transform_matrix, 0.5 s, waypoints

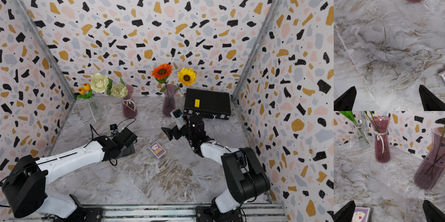R 393 -98 175, 67 66 -32, 70 -71 0, 98. L 282 157 109, 55 18 -82, 31 -95 0, 97. Camera -132 -60 888, 65 -2 -76, -1 -100 2
right matrix: 0.232 0.701 0.674 0.393 0.225 -0.713 0.664 -0.098 0.946 -0.003 -0.323 0.175; gripper: 0.098
left matrix: 0.777 0.308 0.550 0.282 0.252 -0.952 0.177 0.157 0.577 0.001 -0.816 0.109; gripper: 0.097

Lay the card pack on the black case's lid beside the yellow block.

right matrix: 0.455 0.673 0.584 0.332 0.417 -0.740 0.528 -0.066 0.787 0.003 -0.617 0.111
left matrix: 0.773 0.076 0.630 0.273 0.060 -0.997 0.047 0.233 0.631 0.002 -0.775 0.119; gripper: 0.098
